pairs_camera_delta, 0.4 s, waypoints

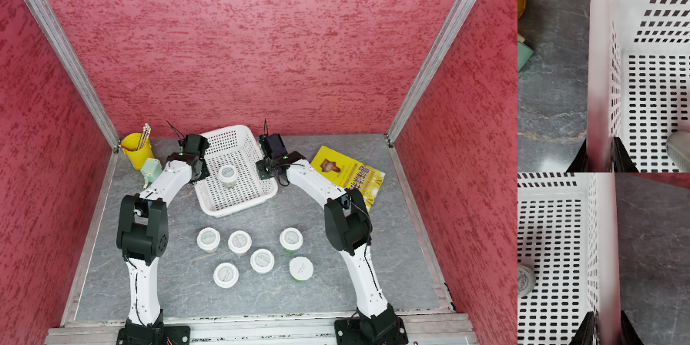R 25 -15 1124, -23 2 97, 93 -28 23, 20. L -232 6 1106, -19 11 98, 93 -31 21, 20. Camera 1001, 1 -57 -82

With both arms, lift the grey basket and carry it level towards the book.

R: position x=+0 y=+0 z=+0 rotation rx=-0.1 ry=+0.0 rz=+0.1 grip=-7 | L: position x=-2 y=+0 z=-2 rotation rx=+0.0 ry=-0.5 rz=+0.8 grip=-8
